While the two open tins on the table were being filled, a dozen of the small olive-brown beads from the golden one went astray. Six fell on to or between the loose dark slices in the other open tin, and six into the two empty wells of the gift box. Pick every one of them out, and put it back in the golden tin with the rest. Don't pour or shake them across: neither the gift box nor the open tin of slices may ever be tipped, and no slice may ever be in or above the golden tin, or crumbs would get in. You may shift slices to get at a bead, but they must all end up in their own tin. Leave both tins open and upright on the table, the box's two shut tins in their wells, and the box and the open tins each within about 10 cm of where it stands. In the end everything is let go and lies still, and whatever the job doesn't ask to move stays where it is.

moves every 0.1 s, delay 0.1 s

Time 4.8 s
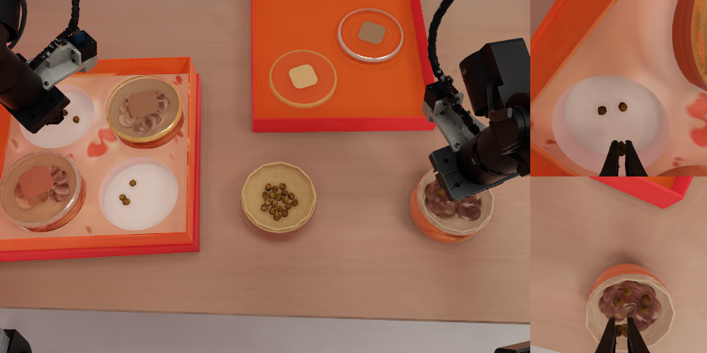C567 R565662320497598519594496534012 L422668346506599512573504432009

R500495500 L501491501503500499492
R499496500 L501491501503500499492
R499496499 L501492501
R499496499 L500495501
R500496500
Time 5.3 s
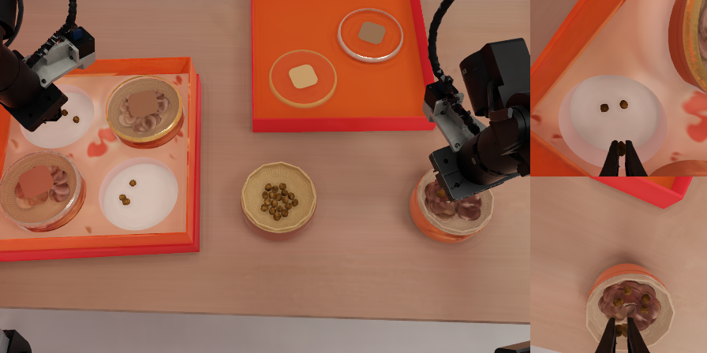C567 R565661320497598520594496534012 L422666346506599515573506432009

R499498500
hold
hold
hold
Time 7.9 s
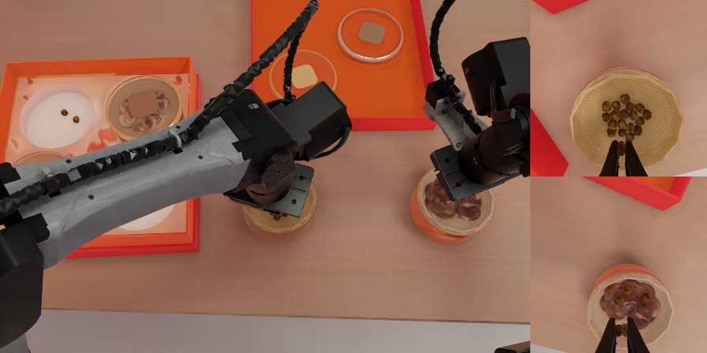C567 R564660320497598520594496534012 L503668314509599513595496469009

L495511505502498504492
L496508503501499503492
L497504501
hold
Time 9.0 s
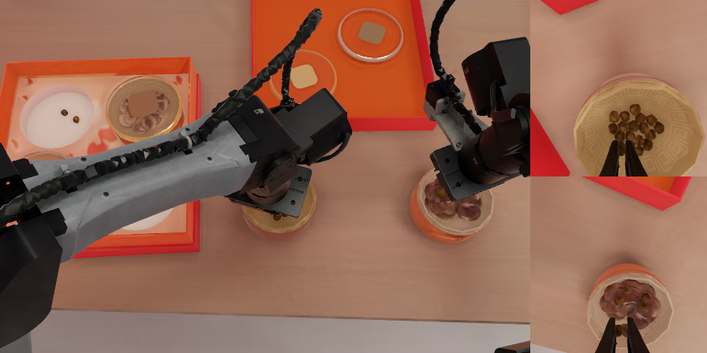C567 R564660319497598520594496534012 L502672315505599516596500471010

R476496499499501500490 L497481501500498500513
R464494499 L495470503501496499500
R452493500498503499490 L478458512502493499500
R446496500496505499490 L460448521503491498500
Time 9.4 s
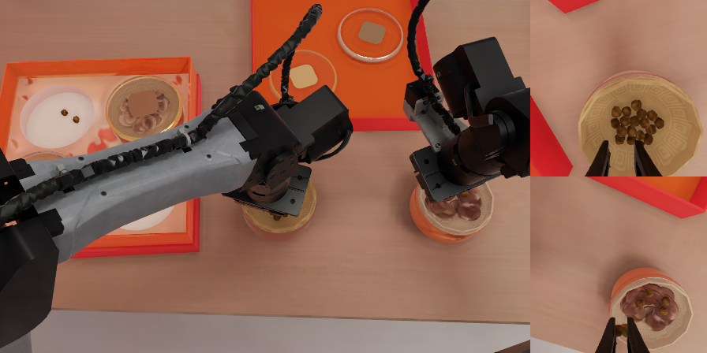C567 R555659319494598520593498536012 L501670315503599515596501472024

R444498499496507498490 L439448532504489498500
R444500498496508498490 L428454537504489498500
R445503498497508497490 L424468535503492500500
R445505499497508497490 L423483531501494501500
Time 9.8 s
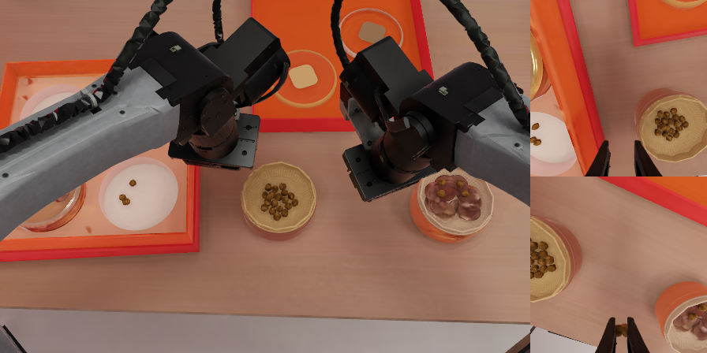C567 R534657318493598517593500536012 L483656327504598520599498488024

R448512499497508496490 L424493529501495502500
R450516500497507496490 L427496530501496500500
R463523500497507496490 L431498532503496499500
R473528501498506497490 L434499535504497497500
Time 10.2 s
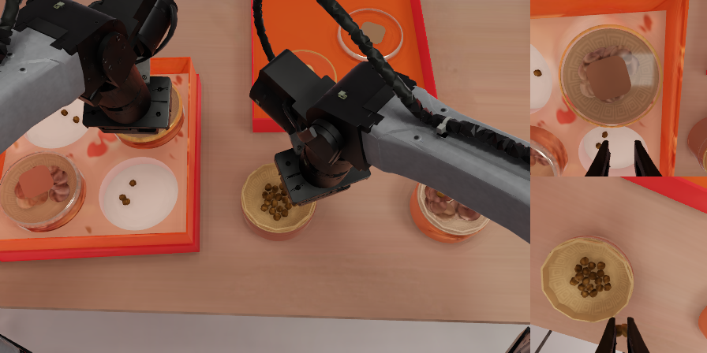C567 R515660317495599514594501533012 L456656337498598519600502501024

R487526502499505497490 L436506536505497497500
R492522504500504498490 L438512538505497497500
R496515504501502498490 L447525535505498497500
R498511503 L456535531504498497500
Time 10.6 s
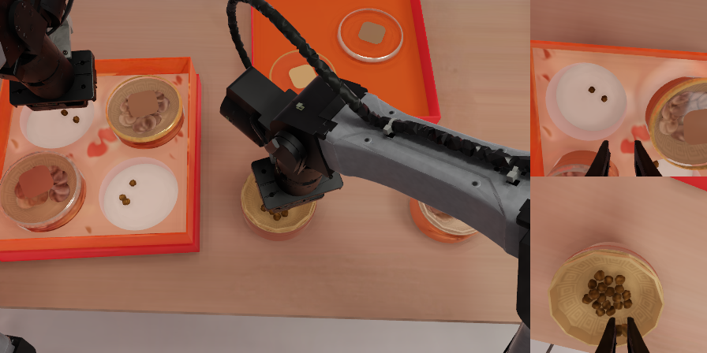C567 R510667317496599511596500529012 L431658348496598522599501512024

R500509501 L476533523504499497500
R501509500 L490526519505499497500
R502509500500500497490 L500513515506500497500
R502509500500500497490 L503504512505501497500
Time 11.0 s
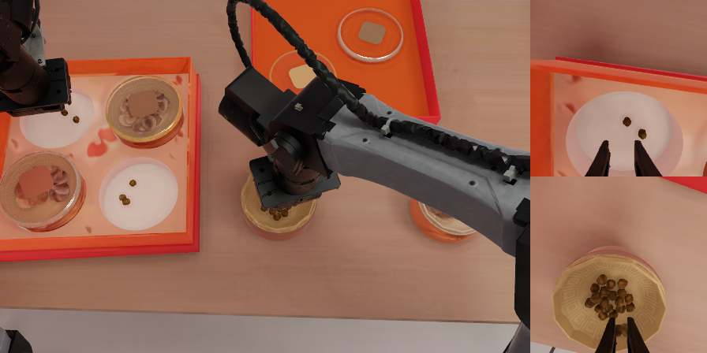C567 R509667317496599512596501528012 L420670352495598521598501518024

R502508500 L505499509504502498500
R502506500 L505499507503502498500
R503504499 L504499505502502498500
R502502500 L503500504502501498500
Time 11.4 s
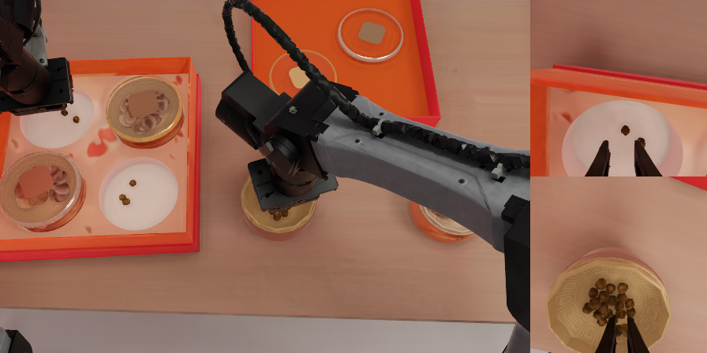C567 R509669317497599512596499528012 L420670353495597524598500518024

R502501499 L503500503
L503500502
L502500501
hold
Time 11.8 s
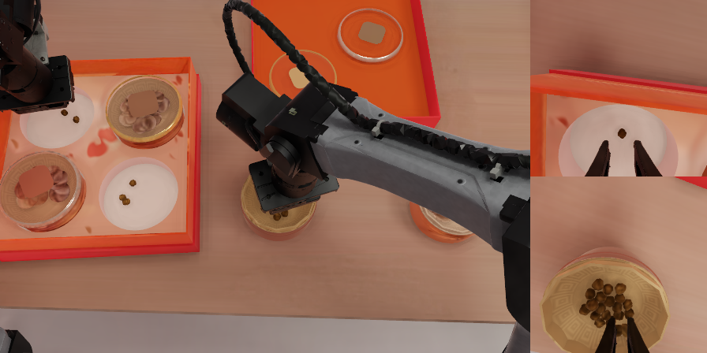C567 R510669317498599512596498528012 L421670354497597526599498517024

hold
hold
R500496500500500500514 L500508499497500500500
R500492500500500500506 L501515498495500500500
R501484500 L501520497494500500500
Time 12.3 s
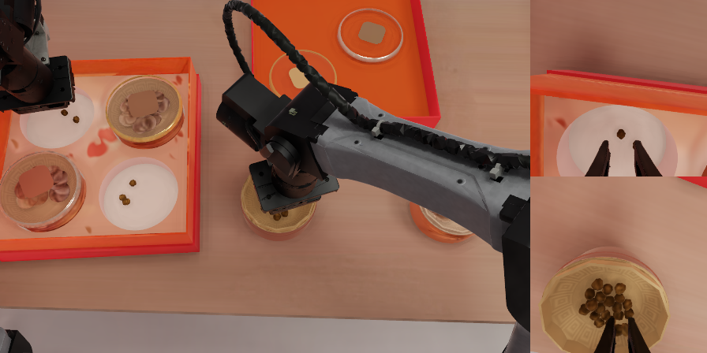C567 R510669317498599512596498528017 L421671354497597525599498517024

R503475501 L501520496494500500500
R516462502501501501500 L500511498497500500500
R531452503 L500505499
R552453503502501501500
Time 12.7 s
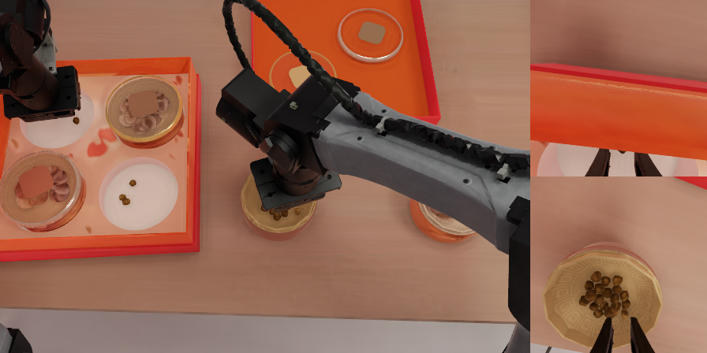C567 R511665316500599511596497527018 L421676353498598519599499517024

R566458503503501501500
R574476499 L500502499
R576489497 L500502499
R574498498500496499500 L500502499
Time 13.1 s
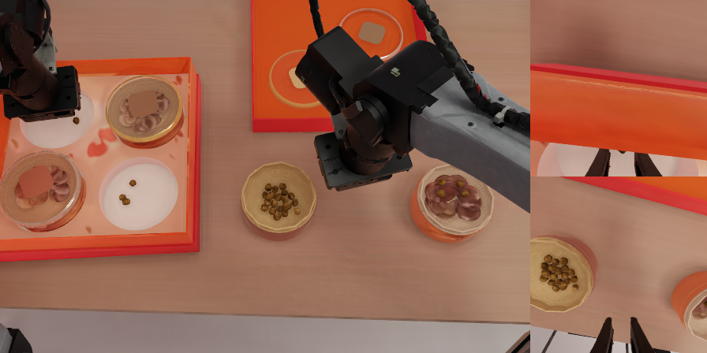C567 R532655319500599514598497521018 L421676353498598519599499517024

R570501499501495501500 L500502499
R565505500502495502500 L500502500499500500475
R561508503503494503500 L499502500499501500475
R551512505504493503500 L499492500502501500491
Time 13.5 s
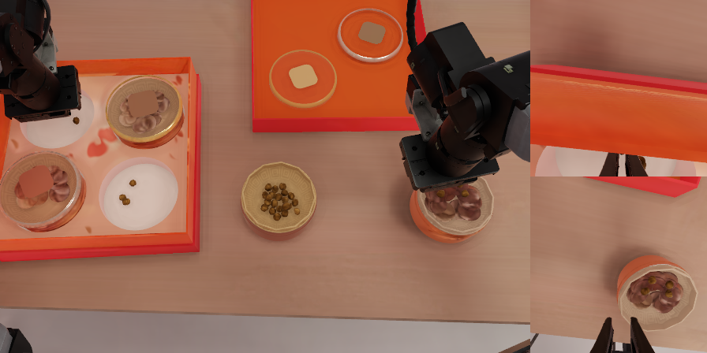C567 R559658318503599511598495517018 L422676353498598520599499517008

R542514506504492503500 L500482502504501500493
R523512507505492503500 L500470503508500500493
R511509508506492503500 L501459505511500500493
R501503508506493503500 L500460505511500500493
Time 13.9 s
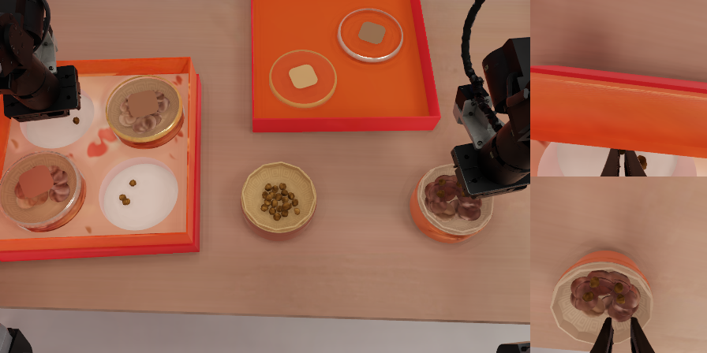C567 R574664318504599510598495517018 L422675353498598521599499516007

R498498507505495503500 L500467505509500500493
R497494506505497503500 L499479503505500500493
R497494505504498503500 L500485502504500500493
R497494503503498503500 L500485502503500500493
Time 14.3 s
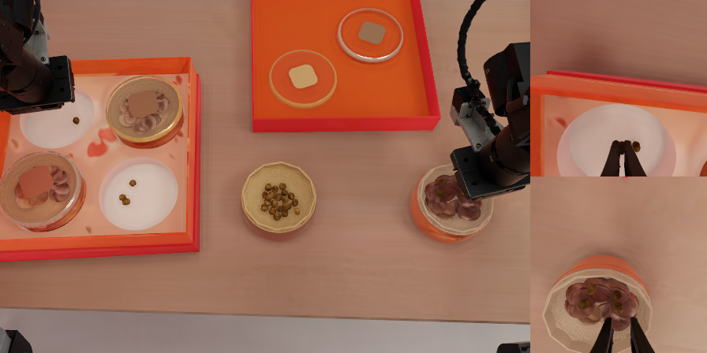C567 R574666319503599512598495521018 L422670354498596526599498516007

R498494503503498503500 L500486502503500500493
R498495502503498503500 L499487502
R499496502502499502500 L500491502
R498498501 L500494502
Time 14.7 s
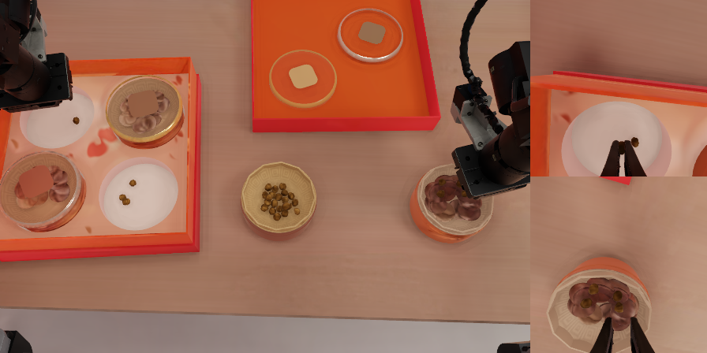C567 R574665319501599515597496522018 L422667354498596528599498516007

L500497502
hold
hold
hold
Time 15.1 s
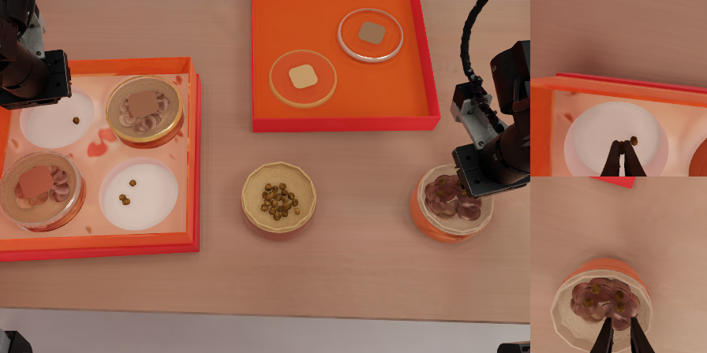C567 R573664320500599515597497522018 L422666355498596529599498516007

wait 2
R501508499496500500500 L505492498
R503515497493500500500 L510483496499501500493
R502521495490500499500 L530474486
R502523495489500499500 L549469477498501500493
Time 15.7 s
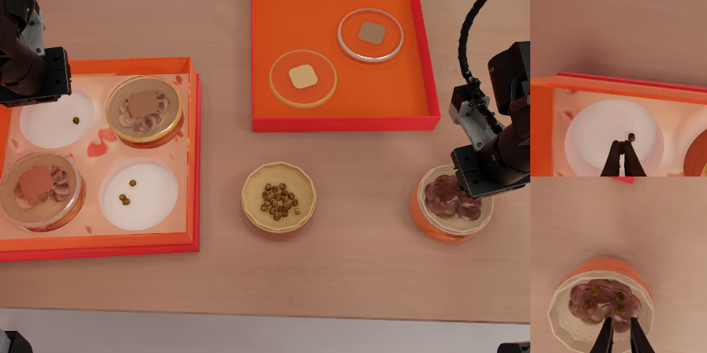C567 R573667319500599512597498523018 L423663355498596529599497515007

R501516496493500500500 L566474466496500500493
R501508498496500500500 L568481462494498501493
R501503500 L566491460493495502493
R501503499 L563497460493493502493
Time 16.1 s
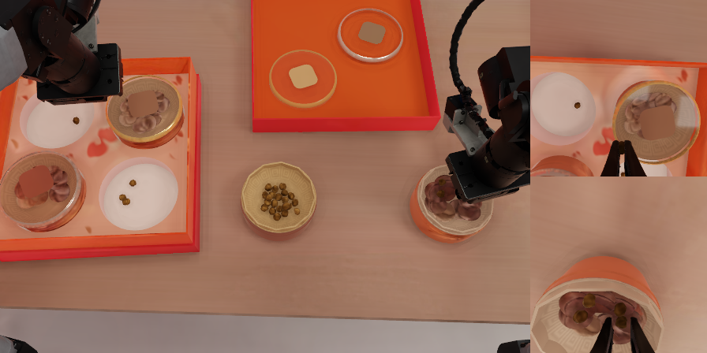C567 R574671318500600505597499523018 L447653347502596528600496507007

R501503499 L563501461494493503493
R501503499 L563505463494492503493
R501503499 L563514465494492504493
R501502500 L562523465493492505493
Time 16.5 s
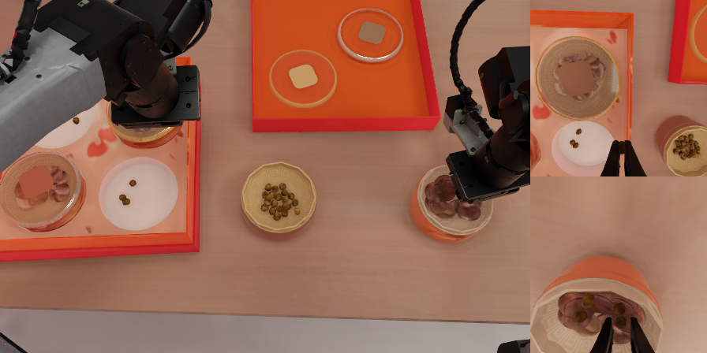C567 R574671318500600505597499523018 L473649335504597525600495504007

R500501500499500500482 L560531466493492505493
R500500500500501500482 L559535468494493505493
R500490503505501500495 L549544474496493505493
R500479505509501500495 L540551479496493505493
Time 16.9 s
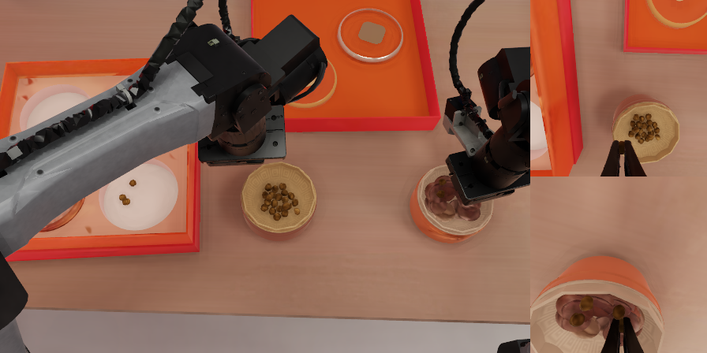C567 R574672318500600504597499523006 L497656324503598520600496504007

R500468507515501500495 L521549489497493505493
R500459508518501501495 L511543498499494503493
R500469506514501500495 L503528503500495502493
R500483502507501500495 L498521502500496503493
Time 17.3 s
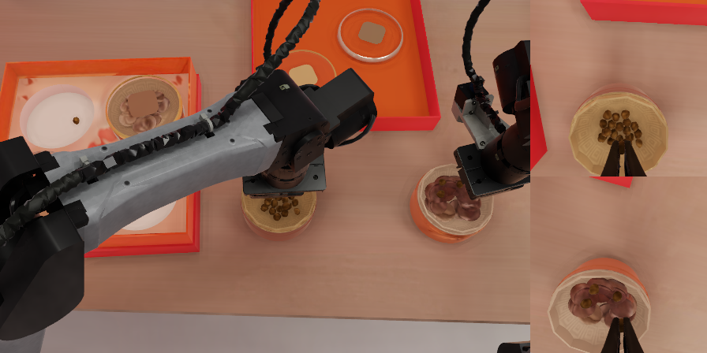C567 R574663320499599517597497522006 L506667319501599517600498506007

R500494501 L495519500499497504493
R500496500 L494519499499498505493
R500496500 L493519499499498505493
R500496500 L492519499498498505493
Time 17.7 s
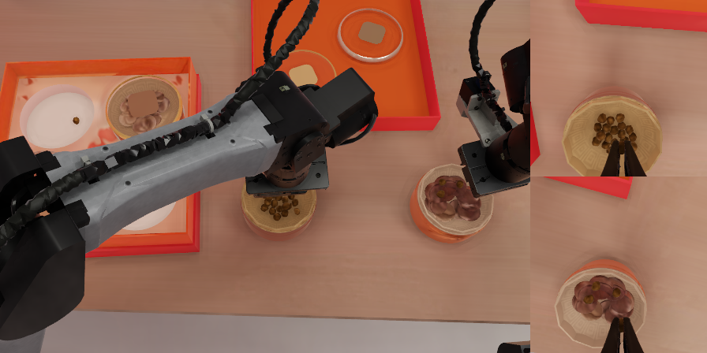C567 R574661320499598520597496522006 L507667319503598518600496508007

R500496501 L492517499498498505493
R500496501 L495511500499499504493
R500496501 L497505501
R500496502 L498500501
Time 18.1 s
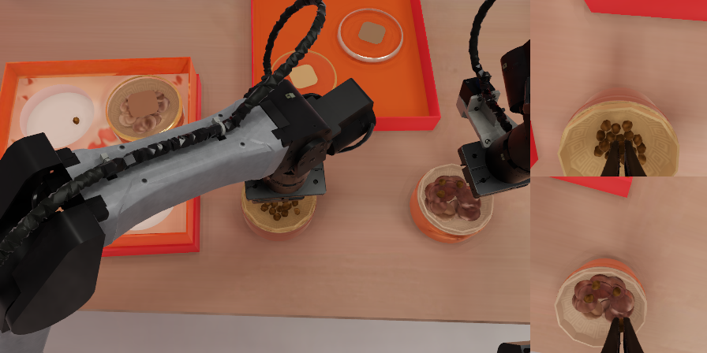C567 R574661320499598519597496522006 L506672319498599516600500509007

R501497502
R501498502
hold
hold
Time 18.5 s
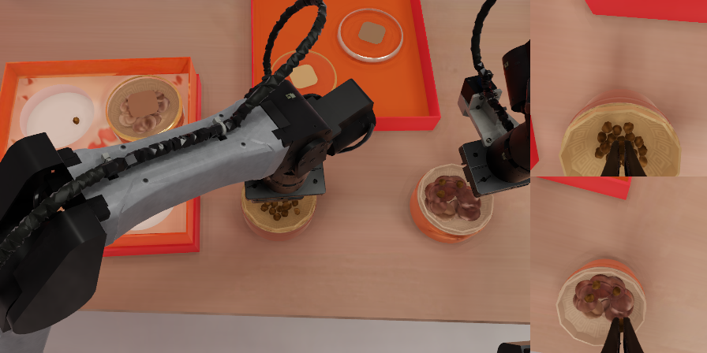C567 R574661320499598520598496521005 L505672319498599516600501509007

R494499500 L499496499500500500518
R489499499 L499492500500500500518
R474498498499500500495 L496480502501500500515
R463497496 L493468503
R451497495498501500495 L472452514503501499500
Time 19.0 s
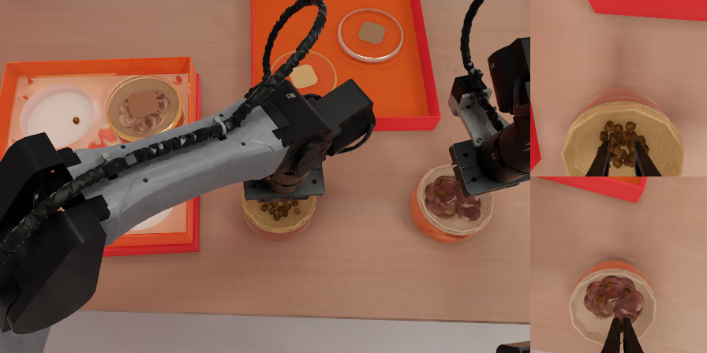C567 R568660320498598521597497523005 L505671319497599516600502509024

R446499493496503500495 L452440523504502498500
R444502493495505499495 L429441531504502498500
R443506493495506499495 L417450533504504499500
R444508492495507498495 L413470530503506501500
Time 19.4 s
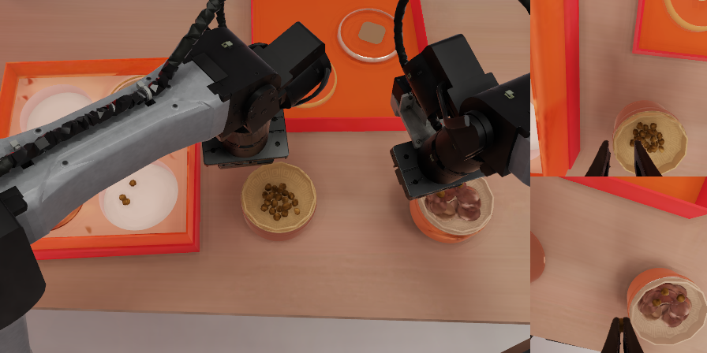C567 R548657318496598520596499527005 L490657328499598520599499513024

R444508492495507498495 L416483529502508501500
R444510494496507497495 L420493530502510500500
R445512494496507497495 L425495533503511498500
R447516494496506497495 L429503536505512497500
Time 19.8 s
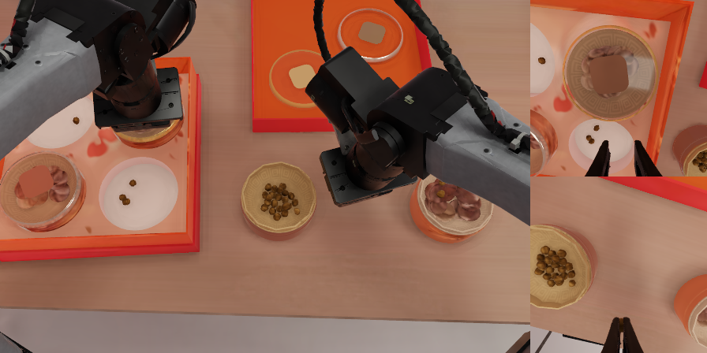C567 R527658316495598517597500526005 L458653337494598518599503515024

R450520494496506497495 L432509537506512496500
R460525495497505496495 L443522534507512496500
R469529495497504496495 L453531533508512496500
R483528498498504496495 L477534527508512496500
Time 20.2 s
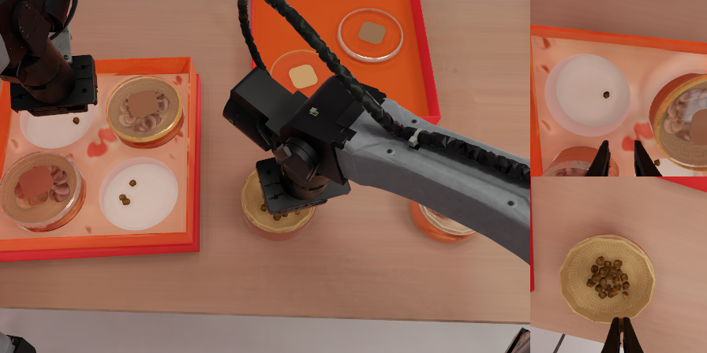C567 R510662313496599514597501524005 L431660345495598519599503514024

R491525501499503497495 L493532523508511496500
R497518503 L505516519508510496500
R498513502 L508503517508507496500
R500512501 L509495516507506497500
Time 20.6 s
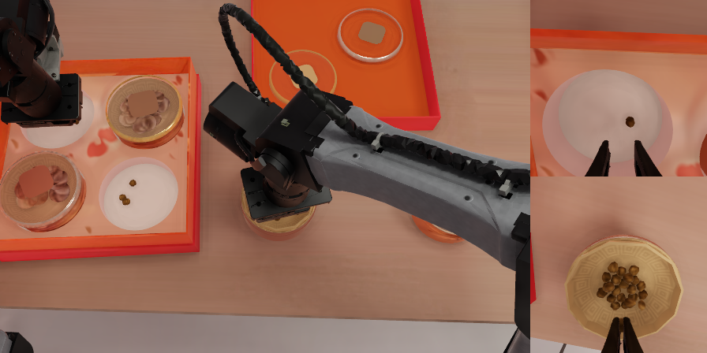C567 R507666313497599513598500521005 L425671348497598520600502508024

R501512500 L508495512506504497500
R502512500499500497495 L507496509504504497500
R502512500499500497495 L507496508504503497500
R502511500499500497495 L506497506503503497500
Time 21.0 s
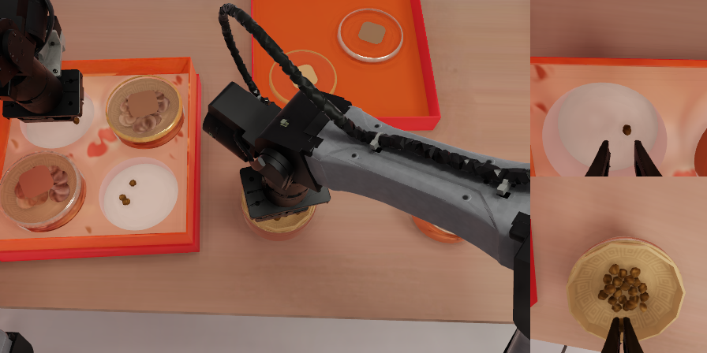C567 R506667313497599513598500521005 L425670350498597524600501505024

R502508499 L504497504502502498500
R502504499 L502498502
R502502499 L501498501
R502502499
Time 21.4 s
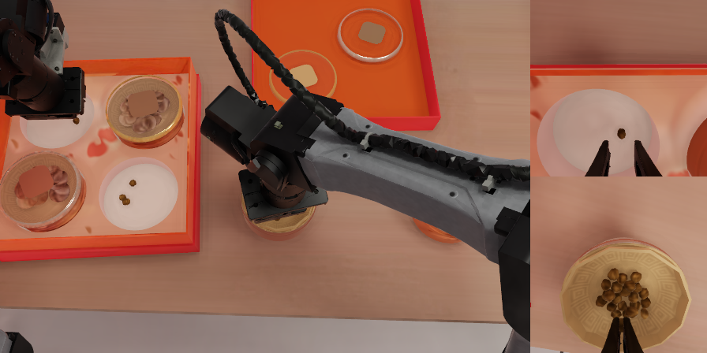C567 R506668313499599513598499521005 L427670351500597525600499503024

R502502499
R502502498
R502502499
R501501499
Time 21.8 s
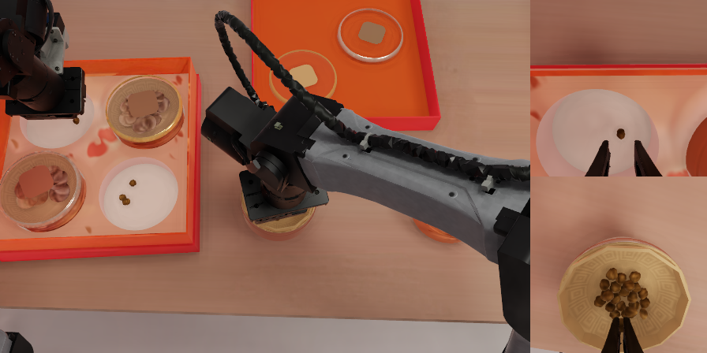C567 R507669313499599512598498521005 L427670351501597525600498503024

hold
hold
R500496500500500500514 L500506499498499500500
R500493500500500500513 L500514498496499500500
R501486500500500500510 L499521497494499500500
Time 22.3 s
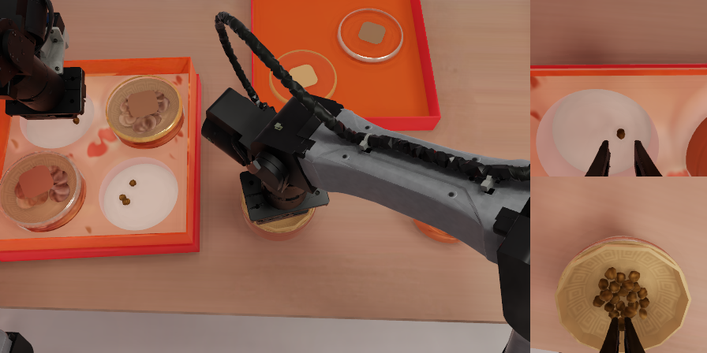C567 R507669313499599512598498521012 L427670351501597525600498503024

R503479500 L499526496492500501500
R516469503 L500520497494500500500
R529462505 L500511498497500500500
R547461507502499502500 L500504500
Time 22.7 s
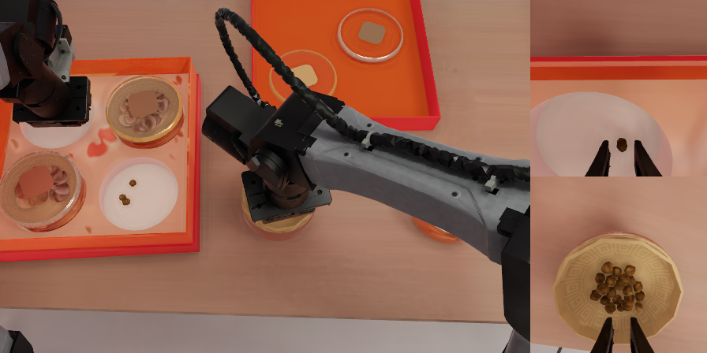C567 R509667313501599511598497521017 L427676350500598519600499503024

R561465507503499502500 L500503500
R568478503501497501500 L500503500
R568488501501496500500 L500503500
R565495502501494501500 L500503500
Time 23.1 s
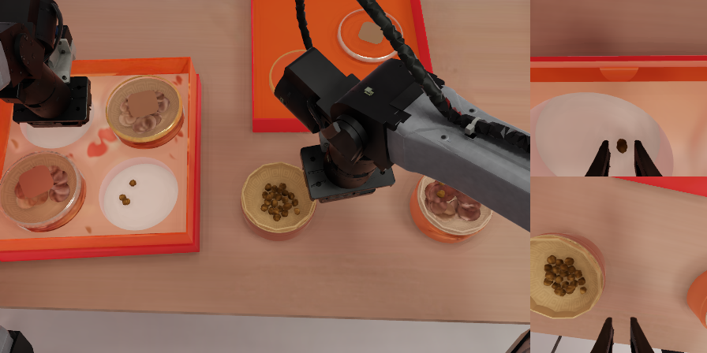C567 R528659316501599513599497516017 L427676350500598519600499503024

R563498503501493502500 L500503499
R558500506502493503500 L500503499499500500475
R553502508503492504500 L500502499499501500475
R543505507504492504500 L500492501502501500491
